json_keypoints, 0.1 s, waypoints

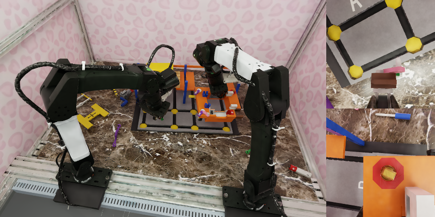R 367 -182 169, 22 -37 -90, -97 -19 -16, 31. L 249 72 123, 26 -5 -97, -35 -93 -5, 17. Camera -278 -32 746, 67 10 -74, 15 -99 0
{"right": {"points": [340.7, -136.9, 277.4, 391.9, -176.9, 173.4, 342.5, -186.5, 165.3]}, "left": {"points": [218.3, 77.7, 238.6, 242.6, 54.9, 121.8, 255.5, 89.2, 123.6]}}

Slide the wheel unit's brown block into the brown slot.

{"right": {"points": [339.8, -136.9, 276.9, 376.3, -179.5, 170.4, 357.0, -183.5, 167.2]}, "left": {"points": [205.6, 95.1, 281.1, 218.4, 57.6, 167.4, 232.1, 72.1, 165.9]}}
